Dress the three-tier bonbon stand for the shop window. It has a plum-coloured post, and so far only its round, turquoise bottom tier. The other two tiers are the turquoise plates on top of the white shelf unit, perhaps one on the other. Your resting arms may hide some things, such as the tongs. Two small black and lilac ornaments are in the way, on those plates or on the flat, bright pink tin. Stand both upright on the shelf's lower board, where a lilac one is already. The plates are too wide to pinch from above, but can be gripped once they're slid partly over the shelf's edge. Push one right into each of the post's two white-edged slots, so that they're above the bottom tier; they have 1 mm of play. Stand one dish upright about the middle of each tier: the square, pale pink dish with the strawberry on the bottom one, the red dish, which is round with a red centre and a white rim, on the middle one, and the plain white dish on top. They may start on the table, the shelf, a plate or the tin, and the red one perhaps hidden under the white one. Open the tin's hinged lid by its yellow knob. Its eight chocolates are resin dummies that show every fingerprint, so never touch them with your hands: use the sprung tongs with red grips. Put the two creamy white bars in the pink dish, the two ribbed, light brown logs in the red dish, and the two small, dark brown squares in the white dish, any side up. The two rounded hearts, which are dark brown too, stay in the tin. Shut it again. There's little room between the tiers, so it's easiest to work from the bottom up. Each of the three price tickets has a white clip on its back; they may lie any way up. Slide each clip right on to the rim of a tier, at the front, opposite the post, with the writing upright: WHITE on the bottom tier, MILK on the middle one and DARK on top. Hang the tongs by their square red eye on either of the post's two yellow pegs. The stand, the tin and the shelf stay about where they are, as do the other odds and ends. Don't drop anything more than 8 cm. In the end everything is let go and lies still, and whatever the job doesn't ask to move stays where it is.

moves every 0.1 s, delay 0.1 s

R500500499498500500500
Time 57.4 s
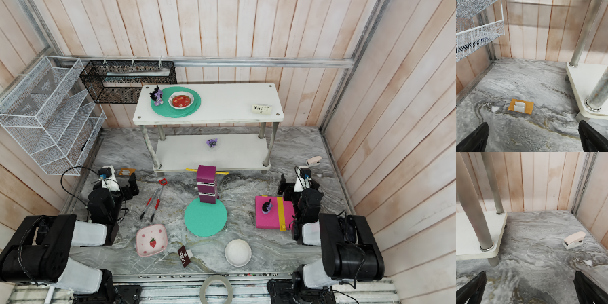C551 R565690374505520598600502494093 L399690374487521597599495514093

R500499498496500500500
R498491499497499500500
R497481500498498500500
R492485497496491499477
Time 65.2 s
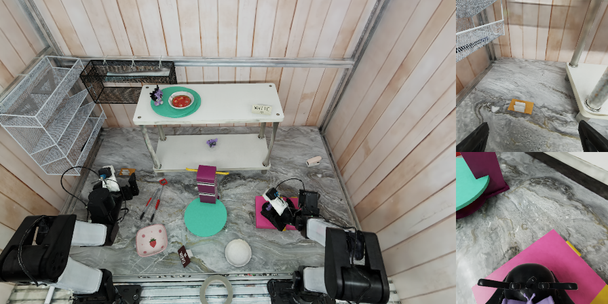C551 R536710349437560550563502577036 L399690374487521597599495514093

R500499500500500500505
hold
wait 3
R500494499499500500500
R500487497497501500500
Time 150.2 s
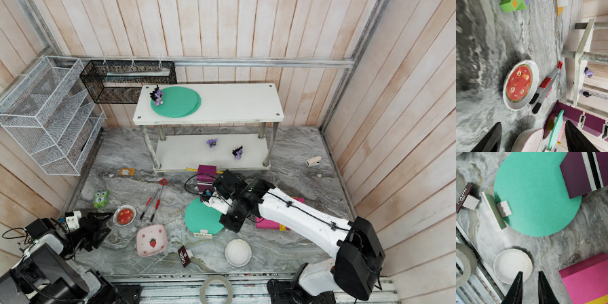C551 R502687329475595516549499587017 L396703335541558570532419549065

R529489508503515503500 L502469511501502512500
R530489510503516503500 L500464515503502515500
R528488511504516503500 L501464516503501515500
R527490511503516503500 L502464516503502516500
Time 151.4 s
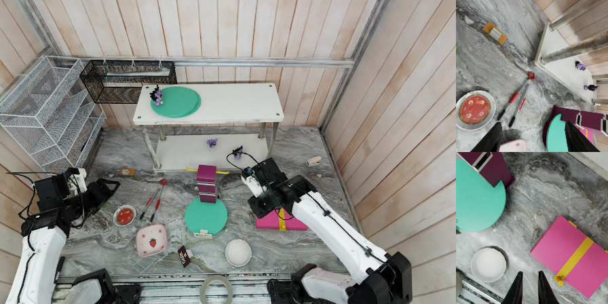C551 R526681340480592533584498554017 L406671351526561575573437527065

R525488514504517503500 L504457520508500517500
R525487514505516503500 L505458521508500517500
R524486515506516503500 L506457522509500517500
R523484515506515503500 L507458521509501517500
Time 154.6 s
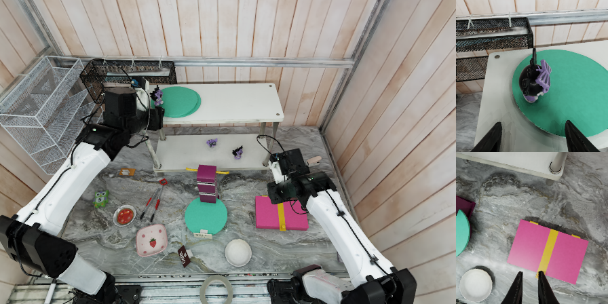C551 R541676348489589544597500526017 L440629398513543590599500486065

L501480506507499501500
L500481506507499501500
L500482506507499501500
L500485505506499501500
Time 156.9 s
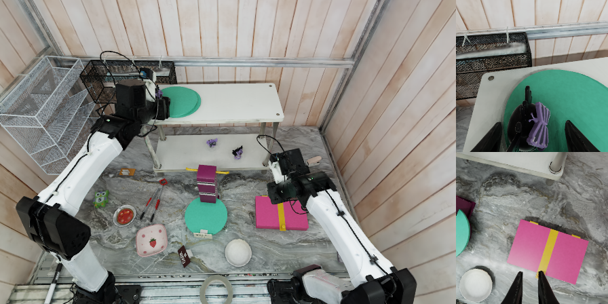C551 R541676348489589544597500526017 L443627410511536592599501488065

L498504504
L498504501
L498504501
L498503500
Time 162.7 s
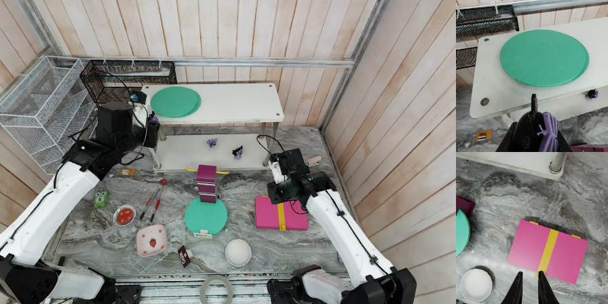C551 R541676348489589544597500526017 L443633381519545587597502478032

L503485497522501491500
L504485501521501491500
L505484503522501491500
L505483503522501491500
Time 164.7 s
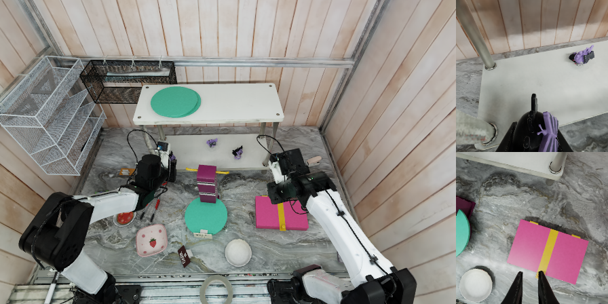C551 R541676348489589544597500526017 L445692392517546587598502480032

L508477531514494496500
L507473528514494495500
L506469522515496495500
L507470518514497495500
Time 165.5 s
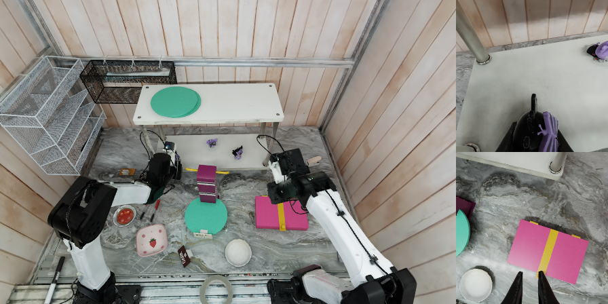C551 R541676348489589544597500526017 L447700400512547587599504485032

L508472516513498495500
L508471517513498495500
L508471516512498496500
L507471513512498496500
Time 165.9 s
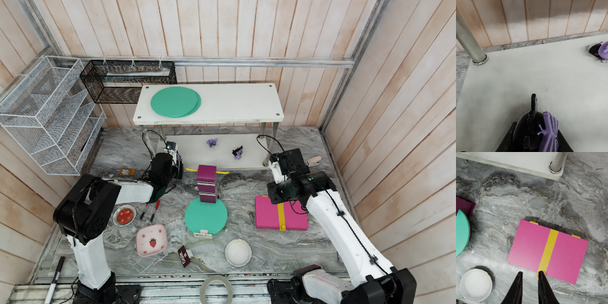C551 R541676348489589544597500526017 L448701402511546588599504485032

L506471511511498496500
L506471509511499496500
L506471509511499496500
L506471509511499496500
L505472509511499496500
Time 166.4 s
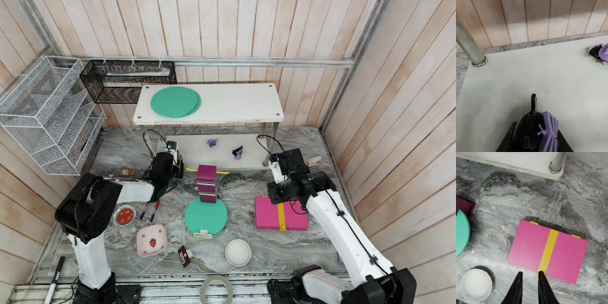C551 R541676348489589544597500526017 L448700402511546588599504486032

L504474509510499496500
L502479507508499497500
L501485504505499498500
L501490502503500498500
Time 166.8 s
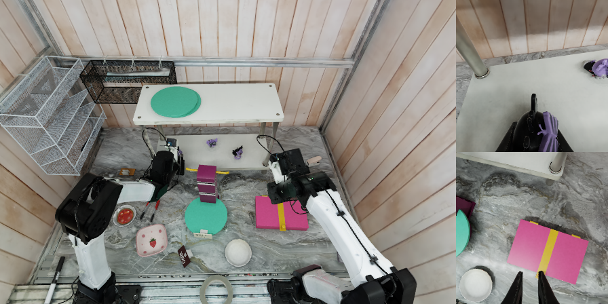C551 R541676348489589544597500526017 L449695404511539592599502487032

L501494500
L500496500
L500497499
L500498499
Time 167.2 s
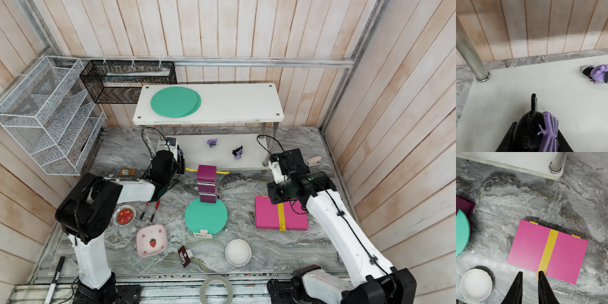C551 R541676348489589544597500526017 L449694405511538592599502487032

L500498499
L500498499
L500498499
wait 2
L500502499
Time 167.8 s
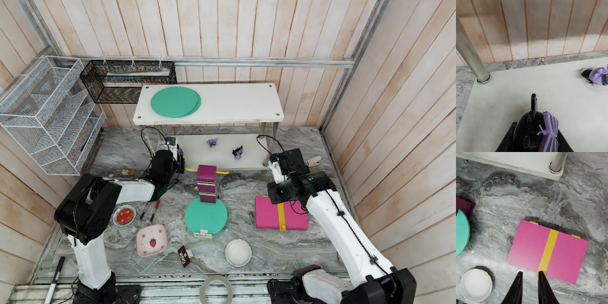C551 R541676348489589544597500526017 L449693405511537592599501487032

L499503499
L500503499
L499503499
L500503499
L499503499
L500507500
L500512500501500500500
L500515500
L500518500
L500523500
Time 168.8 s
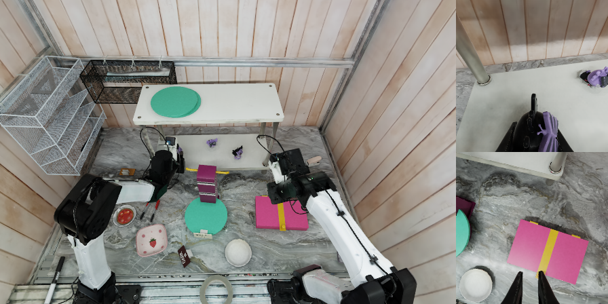C551 R541676348489589544597500526017 L449692405512534593599500487032

L500524499497500502500
L499525499497500502500
L499525498496500502500
L499526498496500502500
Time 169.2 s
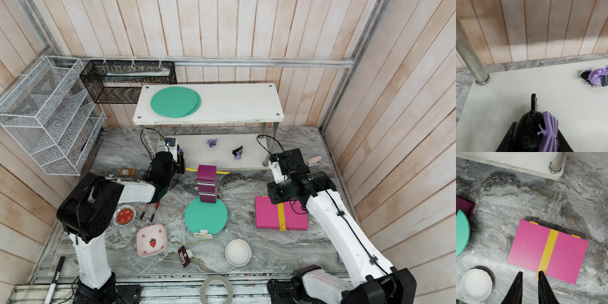C551 R541676348489589544597500526017 L450694405512534593599500487032

L499526498496500502500
L499523498497500502500
L499520498497500502500
L499519498497500502500
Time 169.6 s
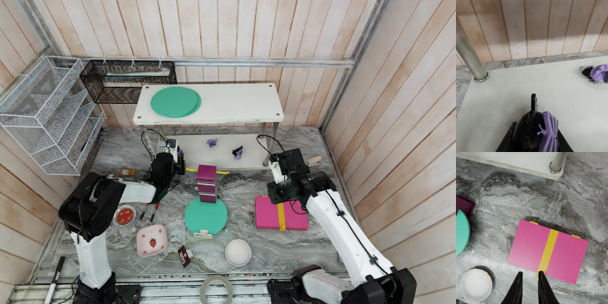C551 R541676348489589544597500526017 L449696405512535593599501487032

L499519499497500502500
L499519499497500502500
L499517498497500502500
L499511498
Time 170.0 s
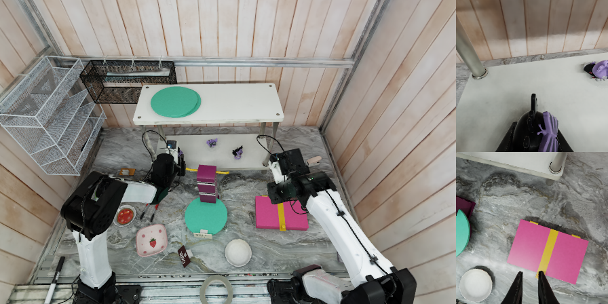C551 R541676348489589544597500526017 L449700404512537592599501487032

L500503500
hold
hold
L500499501501500500509
hold
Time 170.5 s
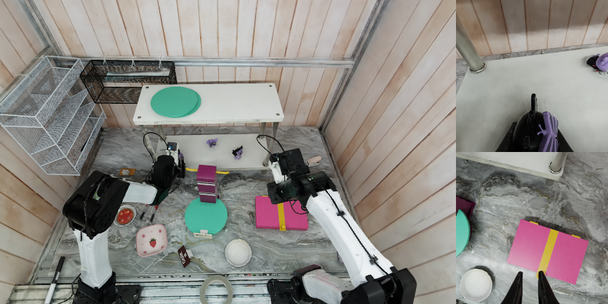C551 R541676348489589544597500526017 L449701404512538592599501487032

L501499501500500500514
hold
L500499500500500500496
L500499500500500500490
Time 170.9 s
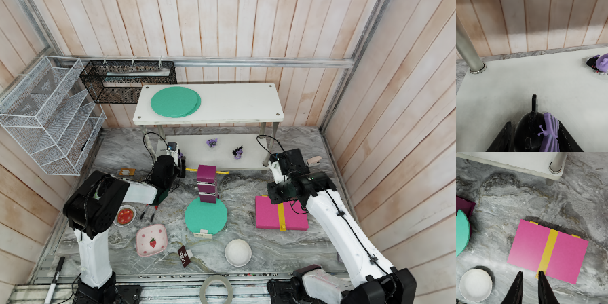C551 R541676348489589543597500526017 L449701404512537592599501487040

hold
hold
L500499500500500500518
L500499500500500500518
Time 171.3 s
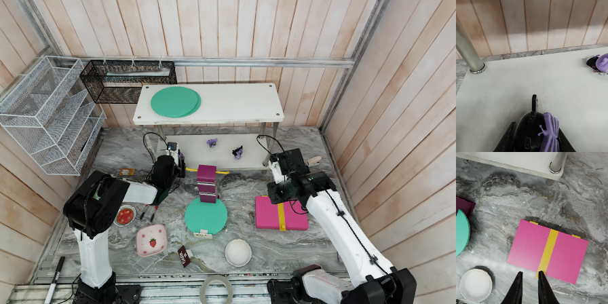C551 R541676348489589543597500526017 L449701404512537592599501487042

L500499500500500500511
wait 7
L498496491
L496493482
L495492470498499500500
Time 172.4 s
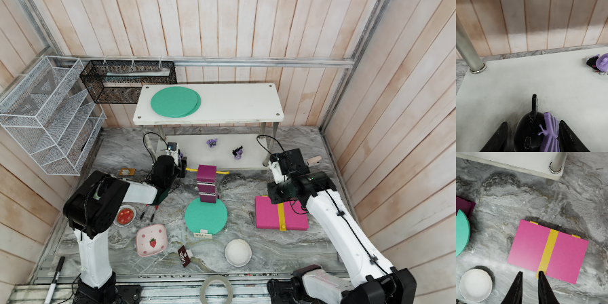C551 R541676348489589543597500526017 L449701403511538592599502487053

L496488464498499500500
L495490461493499498495
L490497459487498497495
L485506456481498497490
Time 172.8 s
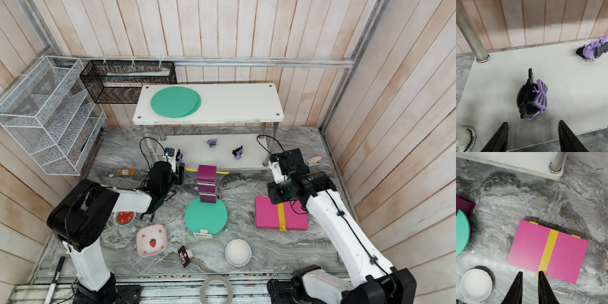C551 R541676348489589543597500526017 L448697392513542590599501486049

L484512452477498496490
L486516457478499496490
L485519455477499496490
L484519451476499495490
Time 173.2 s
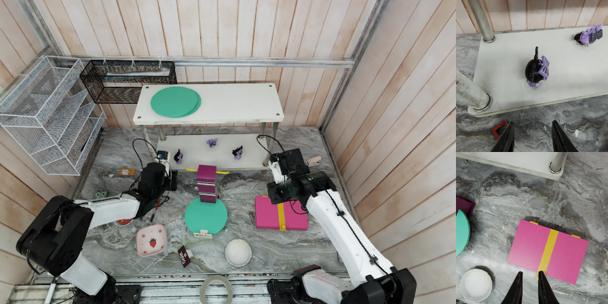C551 R541676348489589543597500526017 L445696381515555582599494486034

L484517456479498496493
L482514455480498495500
L482514453479498494500
L483515457481498495500
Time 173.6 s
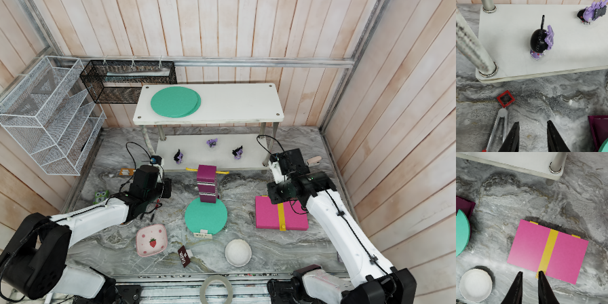C551 R541676348489589543597500526017 L440697370517567572599488488028

L483513455480498494500
L483514451479498494500
L484515455481498495500
L484514452480499495500
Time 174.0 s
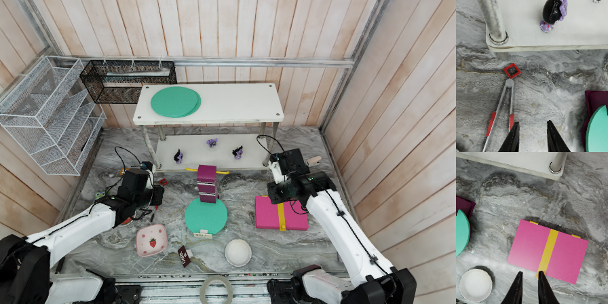C551 R541676348489589543597500526017 L435696359520575563598481492028

L484515450478499494500
L486515456481499495500
L486514452480498494500
L486515448479499493500
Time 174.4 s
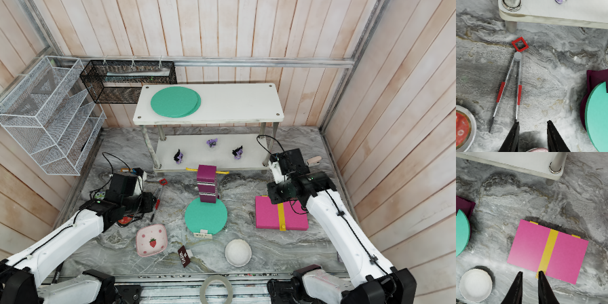C551 R541676348489589543597500526017 L431697349523582552597475496028

L488514456481498494500
L489514453481499494500
L489514449479500494500
L490512457483500495500
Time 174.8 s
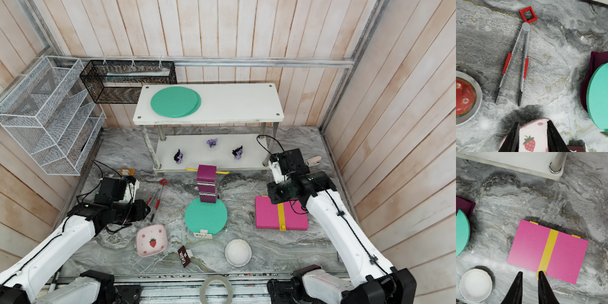C551 R541676348489589543597500526017 L426698339527587541595469504028

L491512455482500494500
L492514453481500493500
L493514460483500494500
L495514460484500494500
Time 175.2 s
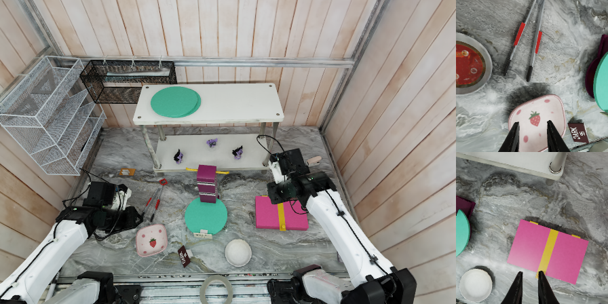C551 R541676348489589543597500526017 L422700330530590531593465512028

L497514462484501494500
L497513465486500494500
L498514469487499494500
L499515473488499494500
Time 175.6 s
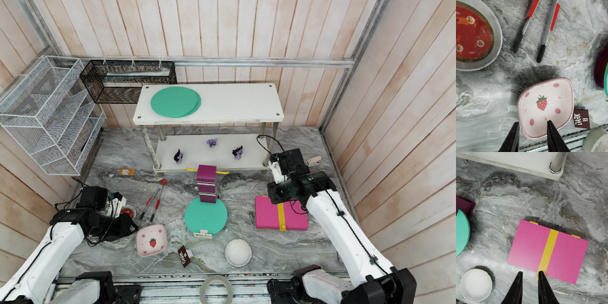C551 R541676348489589543597500526017 L420702324534591522591462517028

L500515476488498495500
L501513478489498495500
L502511481491499496500
L502511482491499496500
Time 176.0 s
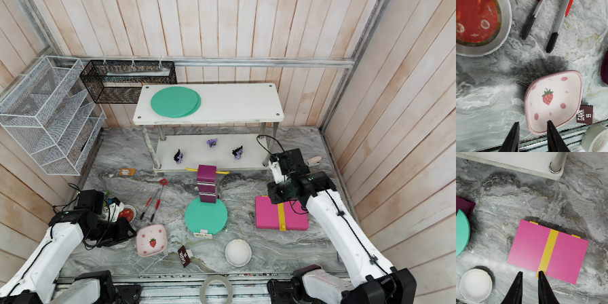C551 R541676348489589543597500526017 L418705321535592518590461522028

L502511482491499496500
L502513482490498496500
L502512482490498496500
L503509484492499497500
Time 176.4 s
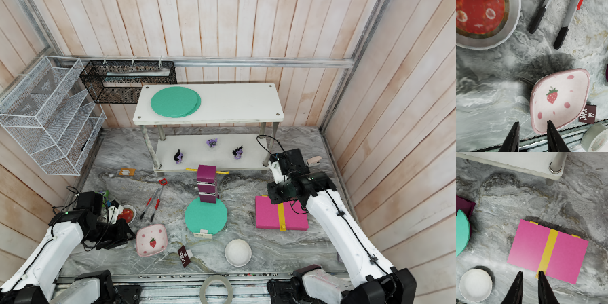C551 R541676348489589543597500526017 L418707320536592515589461525028

L504506486493499497500
L504505487494500497500
L504504488495500497500
L504504488495500497500
L504504488495500497500
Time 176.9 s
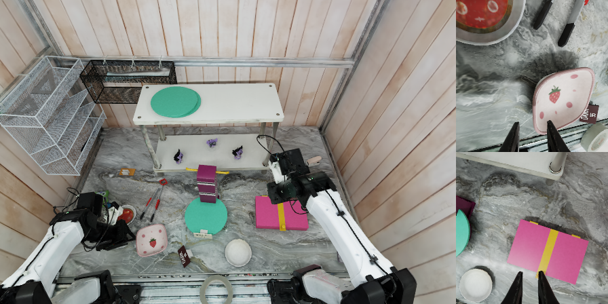C551 R541676348489589543597500526017 L418708319537592514588461526028

L504504489495500498500
L503502492496500498500
L502501494
L501500497
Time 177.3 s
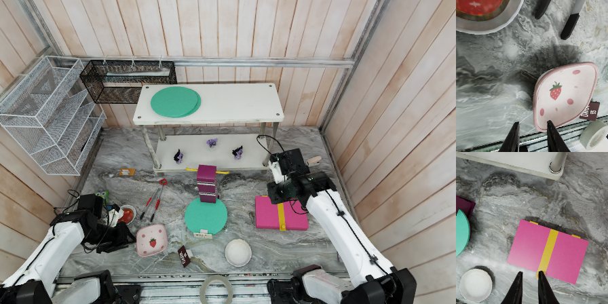C551 R541676348489589543597500526017 L419709317538592511588460527028

hold
hold
hold
hold
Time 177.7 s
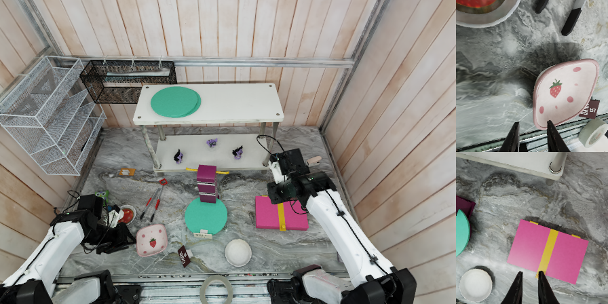C551 R541676348489589543597500526017 L419709316539592510587460527028

L501504504501499501500
L502507506502498501500
L503509507502497501500
L502507509503497501500
L502506508502497501500
L502506506
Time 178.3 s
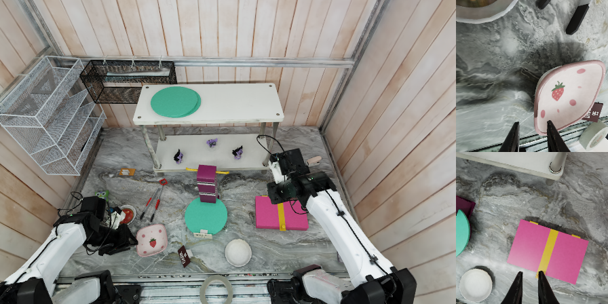C551 R541676348489589543597500526017 L420711316539592511587460529028

L503508504
L503508503500499501500
L501505504
L500502505
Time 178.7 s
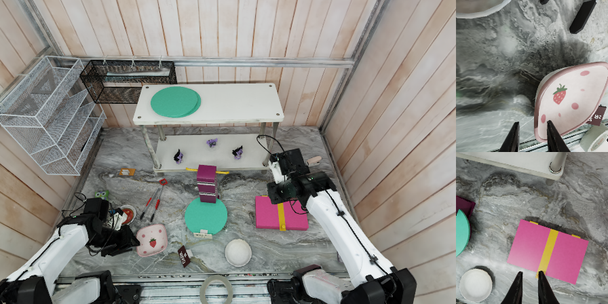C551 R541676348489589543597500526017 L421714316539592509587460529028

L499501505
L499501505
L499501504502499501472
L499501504501499501472
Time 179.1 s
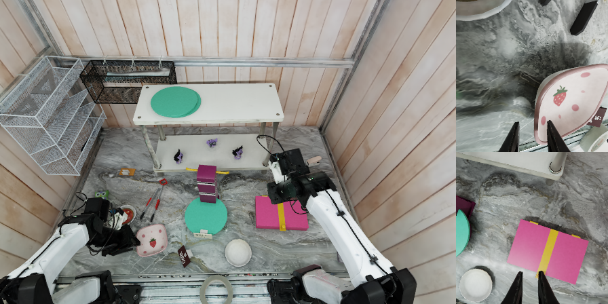C551 R541676348489589543597500526017 L421714317539591510587460530011

L499500503501499501490
hold
hold
hold
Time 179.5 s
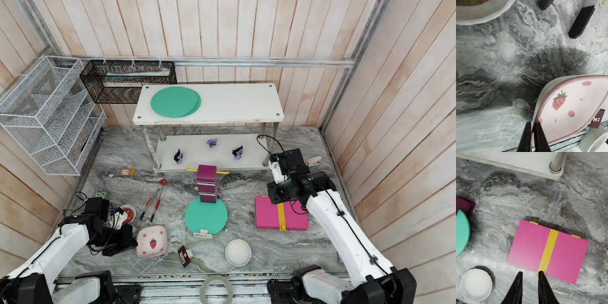C551 R541676348489589543597500526017 L421714317539591511586459530003

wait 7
L500491497499501501498
L500482493497501501498
L504471502497506500498
L507461514499511498498
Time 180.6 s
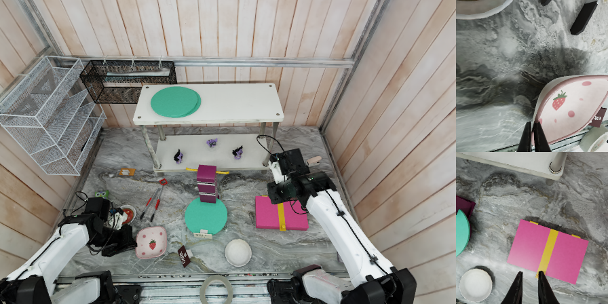C551 R541676348489589543597500526017 L421711316538592507587462531003

L512461527501514497498
L515467532501515497498
L517472533500515497498
L513480522500510497498
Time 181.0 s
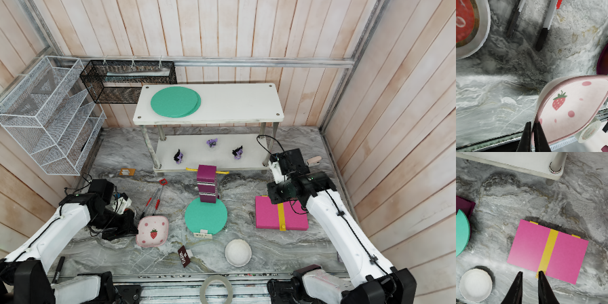C551 R541676348489589543597500526017 L424702327538592503591462518003

L515481523501509497498
L520481525501509497498
L524479532501510497498
L530482533502509497498
